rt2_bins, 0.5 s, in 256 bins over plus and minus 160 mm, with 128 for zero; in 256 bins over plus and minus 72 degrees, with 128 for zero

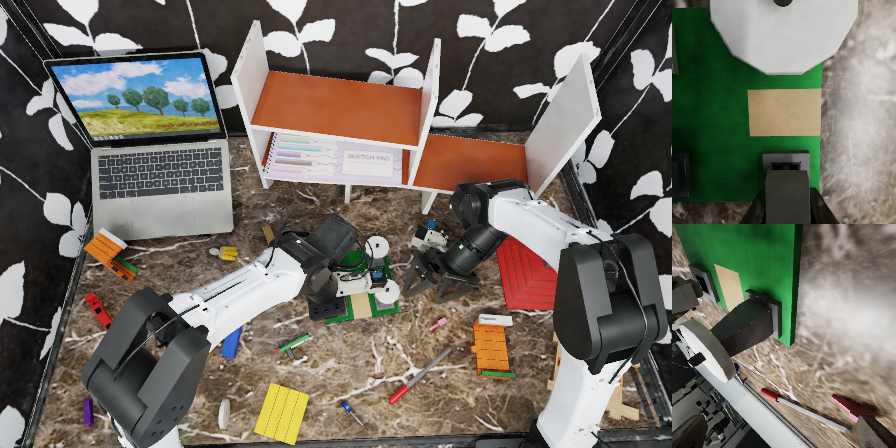R 281 -143 71, -38 55 -74, 8 -78 -62, 96. L 280 25 49, 3 -28 -96, -99 -11 0, 25. Camera 22 40 818, 49 -2 -87, -3 -100 1

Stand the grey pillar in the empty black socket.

0 128 128 128 128 128 128 0 127 128 125 129 129 127 227
